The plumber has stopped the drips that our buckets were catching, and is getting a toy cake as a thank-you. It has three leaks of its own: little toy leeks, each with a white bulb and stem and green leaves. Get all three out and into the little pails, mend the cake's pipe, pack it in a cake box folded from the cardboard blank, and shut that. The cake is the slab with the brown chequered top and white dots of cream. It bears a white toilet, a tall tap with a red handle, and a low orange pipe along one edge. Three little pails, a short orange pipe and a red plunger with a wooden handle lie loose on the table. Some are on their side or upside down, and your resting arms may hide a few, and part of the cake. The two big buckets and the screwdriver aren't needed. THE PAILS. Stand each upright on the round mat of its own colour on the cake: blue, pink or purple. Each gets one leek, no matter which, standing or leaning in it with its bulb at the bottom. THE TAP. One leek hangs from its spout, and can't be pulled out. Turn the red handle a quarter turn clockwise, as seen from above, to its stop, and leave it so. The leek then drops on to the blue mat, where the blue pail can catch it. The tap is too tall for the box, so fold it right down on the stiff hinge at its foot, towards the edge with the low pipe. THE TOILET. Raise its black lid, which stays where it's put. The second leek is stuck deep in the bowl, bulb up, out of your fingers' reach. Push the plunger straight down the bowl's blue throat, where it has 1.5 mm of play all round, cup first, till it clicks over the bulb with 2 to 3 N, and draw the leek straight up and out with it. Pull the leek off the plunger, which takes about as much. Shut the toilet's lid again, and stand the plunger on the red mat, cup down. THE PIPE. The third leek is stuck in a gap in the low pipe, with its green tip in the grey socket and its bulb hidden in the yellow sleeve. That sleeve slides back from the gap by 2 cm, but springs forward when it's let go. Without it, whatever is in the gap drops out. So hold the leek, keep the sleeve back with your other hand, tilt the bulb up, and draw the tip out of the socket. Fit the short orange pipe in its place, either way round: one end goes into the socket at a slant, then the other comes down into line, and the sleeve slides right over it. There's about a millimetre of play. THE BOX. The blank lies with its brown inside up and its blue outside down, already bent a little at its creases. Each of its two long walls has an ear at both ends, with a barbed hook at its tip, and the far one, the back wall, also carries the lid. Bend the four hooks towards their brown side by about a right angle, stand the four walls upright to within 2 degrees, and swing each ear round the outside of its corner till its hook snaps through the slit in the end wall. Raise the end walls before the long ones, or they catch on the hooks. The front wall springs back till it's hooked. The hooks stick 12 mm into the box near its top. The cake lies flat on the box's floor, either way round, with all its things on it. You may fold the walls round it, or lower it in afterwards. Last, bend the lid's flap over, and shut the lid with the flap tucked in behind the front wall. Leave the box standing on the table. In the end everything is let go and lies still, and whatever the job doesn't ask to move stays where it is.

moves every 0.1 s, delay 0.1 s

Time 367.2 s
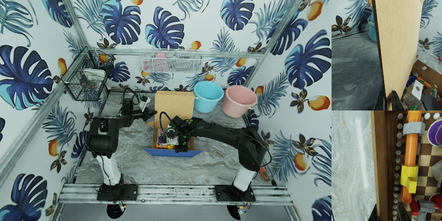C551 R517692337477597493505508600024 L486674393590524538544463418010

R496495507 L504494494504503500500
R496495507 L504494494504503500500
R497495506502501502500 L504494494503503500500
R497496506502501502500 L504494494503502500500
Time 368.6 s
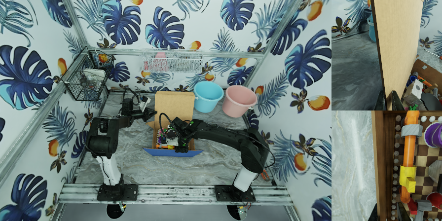C551 R516692334476597506504495600024 L486674393589524538544465418010

R499497472523502499500 L500499500502503499516
R503492477519504499500 L500499499502503499516
R512479486513507501505 L500499500501502499510
R520469490508509504505
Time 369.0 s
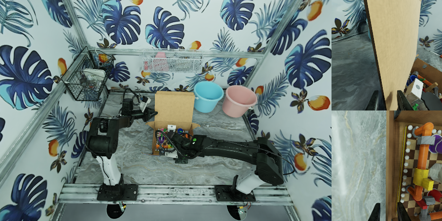C551 R515690327475594524503476597025 L486674393590524537543467416025

R522473492504508503500
R529476492502510504500
R534481493500511505500
R535483494500512505500
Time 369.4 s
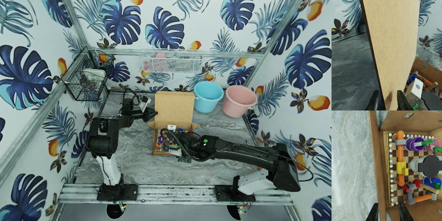C551 R518678328468588534513468594028 L486674393590523537543468416025

R535479495500513507500
R534478495500513508500
R532483495499512507500
R533483496499513507500
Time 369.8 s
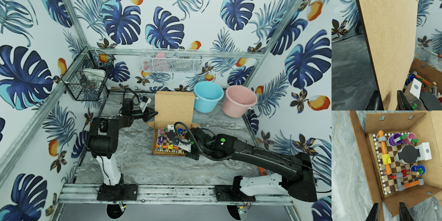C551 R526666330462583542529468590028 L487673392591523536542467415025

R533483496499513508500
R530485495499512507500
R531483498498514508500 L489497496
R532483501496516508500 L477494492
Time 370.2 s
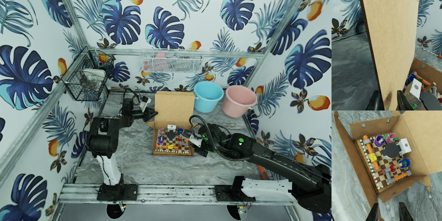C551 R536656332459576550546470583028 L487674392591522535541466416025

R526488501496514506500 L476494491
R523488502494515507500 L477496489495496505500
R523491504491517507500 L483497485491495508500
R526496509487520506500 L487501485487492512500
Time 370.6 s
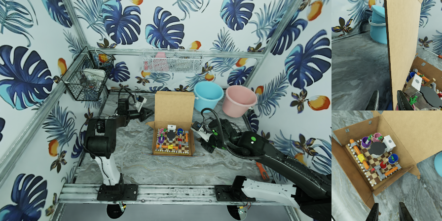C551 R544650337464575556563475574028 L480673391590525537544463418025

R524501510485521505500 L487505490485489515500
R521508508482520504500 L487509493483487517500
R520511507481520504500 L488512492482486518500
R520509507482520504500 L488513490481486519500
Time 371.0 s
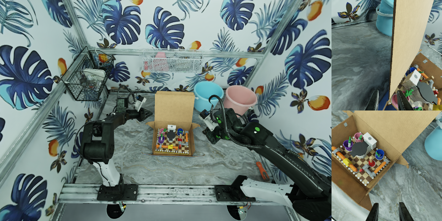C551 R552648345475580555580486558028 L477674390582541541556457429025

R519508506482520504500 L488512489481486519500
R518509506482520504500 L487511489481485520500
R518511507481520504500 L486511489481485521500
R515521512481519503500 L485510488483486521500
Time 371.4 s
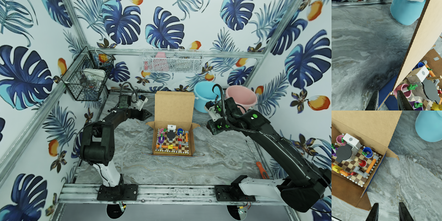C551 R559648352484586548592495539028 L476678389570560540570456444025

R511529515481518503500 L485510487484487521500
R505529510483513502500 L485510487487489518500
R499531510486509502500 L485511487488490517500
R495531511488506501500 L485511488488491517500
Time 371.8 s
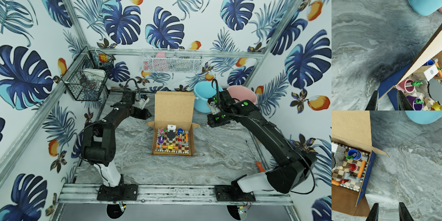C551 R563656360491593537597500523028 L474679388556573538581462455025

R493535516489505501500 L485511489489492518500
R493528512492504501500 L487510490491494515500
R491528513493503501500 L487514488490494515500
R490528515494502501500 L486515488489493516500
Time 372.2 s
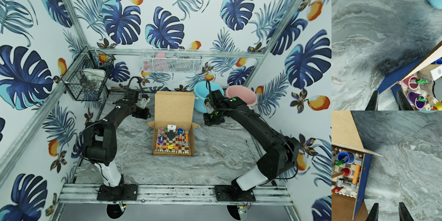C551 R562665366494596529598500518028 L473679387546581536587469461025

R489534519493502501500 L487514489489493517500
R491530513494502501500 L487511490491494515500
R492526510494502501500 L486511489491494515500
R492521509495502501500 L486511488491494514500
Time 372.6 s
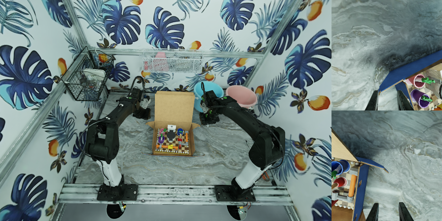C551 R560674372496597524599500517028 L472681386536587533591475466025

R492521509495501501500 L487510489492495513500
R492522506494501500500 L488509489492495512500
R493518501495501500500 L488508489493496511500
R493514500495501500500 L488507490494496510500
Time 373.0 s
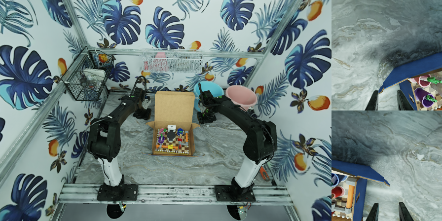C551 R559680378496598522599500515028 L471682386528592529594481471025

R494512498496501501500 L489506490494497509500
R494512498495501501500 L489506490494497509500
R495512496495501500500 L490506491495498508500
R495510494495500500500 L489508489492496513500
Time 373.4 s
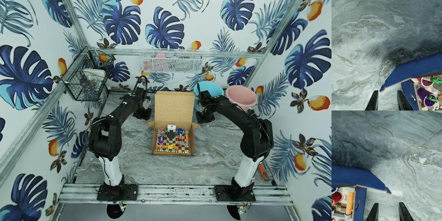C551 R558682380497598522599500514028 L470683385524593528595483473025

R496508492496500500500 L487510488490494518500
R496507491496500500500 L487509489490494517500
R496506490496500501500 L486508486492495514500
R496506490496500501500 L484506486493496510500
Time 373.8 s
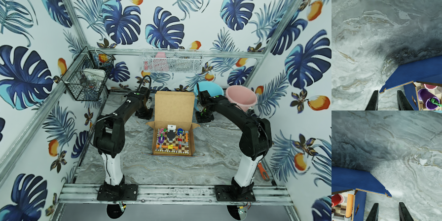C551 R558682380497598521599500514028 L471684385515596523597491476025

R496506490496500501500 L486504488495497508500
R496506490496500500500 L487503490496498507500
R496506489496500500500 L488503491496499506500
R496507489495500500500 L489503491496499506500
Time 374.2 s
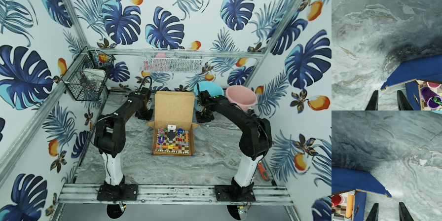C551 R558682381497598521599500514028 L470685384513597522597492477025

R496507489495500500500 L489503491496499506500
R496506489495500500500 L490502491497499506500
R496506489495500500500 L490502492497499506500
R496506489496500500500 L490503492497499506500
R496507489495500500500 L489503492497499506500
R496507489495500500500 L489502492497499506500
R496507489495500500500 L489502492497499506500
R496507489495500500500 L490503492497499506500
R496507489495500500500 L490503492497499505500
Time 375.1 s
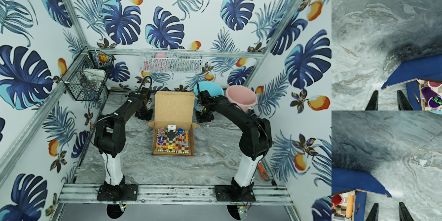C551 R558682381496598522599501514028 L470685384512597522597493477025

R496507489495500500500 L490502492497499505500
R498506491496500500500 L490502492497499505500
R498505492497499500500 L490503491496499505500
R498504493 L490502491497499505500
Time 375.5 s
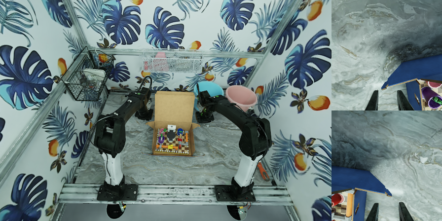C551 R558683380497598520599501513028 L470685384512597522597493477025

R498504494 L490503491497499505500
R498504494 L491502491497499505500
R498504494 L490503491497499505500
R498504494 L490503491497499505500
R498504494 L490503491496499505500
R499504494 L490503491497499505500
R499504495 L490502491497499505500
R499503496 L490503491497499505500
R499501498 L490503491497499505500
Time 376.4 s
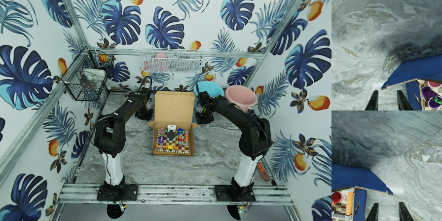C551 R558683379497598518599501513028 L470685384512597522597493477025

R499501498 L491503491496499505500
R499501498 L490502491497499505500
R500501498 L490502491497499505500
L491503491497499505500
L490503491497499505500
L491502491497499505500
L490503491496499505500
L490503491497499505500
L491502491497499505500
L490503491497499505500
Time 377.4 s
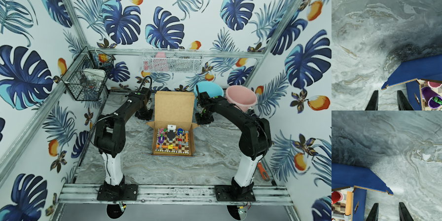C551 R558684378497598517599501514028 L470685384512597522597493478025

L490503491497499505500
L490502491497499505500
L490503491497499505500
L490502491497499505500
L490503491497499505500
L490503491496499505500
L490503491497499505500
L491503491497499505500
L490503491496499505500
L490503491497499505500
L490502491497499505500
L490502491497499505500
L491503491497499505500
L491503491497499505500
L490502491497499505500
L490502492497499505500
L490503491496499505500
L490503491497499505500
L490503491497499505500
L490503491497499505500
L491503491496499505500
L490503491497499505500
L491502492497499505500
L492502493497499505500
L492502493497499504500
L492502493497499504500
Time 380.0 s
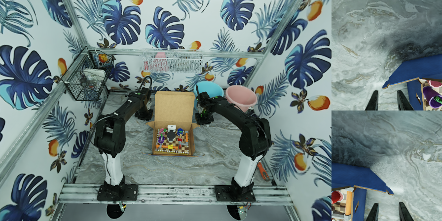C551 R558684378497598517599501514028 L469685384511597521597494478025

L493502493497499504500
L493502493497499504500
L493502493497499504500
L493502494498499504500
L493502494498499504500
L494501495498500503500
L495501495498500503500
